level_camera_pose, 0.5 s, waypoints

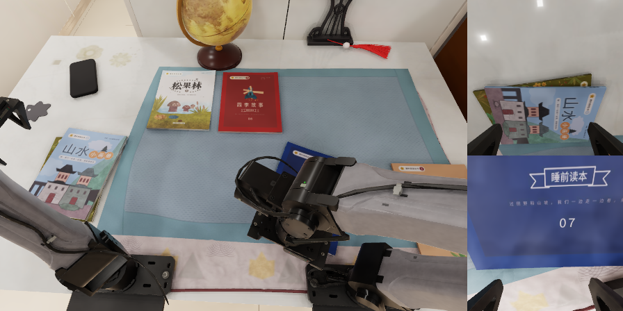R 89 525 113, 0 100 0, 91 0 -42, 92. L -492 440 304, 2 100 2, 17 -2 98, 91. Camera 545, -2 86 51, 100 2 0
R522631278500600500591500458092 L377610326502600502517498598091

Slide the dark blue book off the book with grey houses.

L376610325500600501516499599092
